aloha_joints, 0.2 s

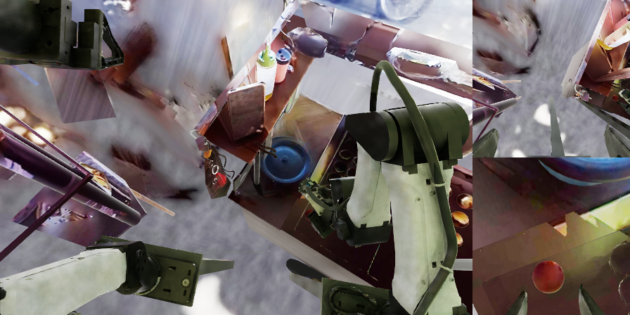R joints 16 152 27 53 -10 -29, 219 -133 59, 25 26 -93, 73 -68 1, 44. L joints 13 78 98 -85 7 11, 274 273 581, 45 -2 -90, 1 -100 3, 92. Camera 61 4 829, 36 15 -92, 17 -98 -9
[0.222, 1.359, 1.719, -1.491, 0.127, 0.185, 1.00, 0.285, 2.655, 0.467, 0.934, -0.171, -0.505, 0.48]

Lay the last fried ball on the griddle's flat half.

[0.222, 1.359, 1.719, -1.491, 0.127, 0.185, 1.00, 0.298, 2.649, 0.464, 0.929, -0.172, -0.491, 0.47]
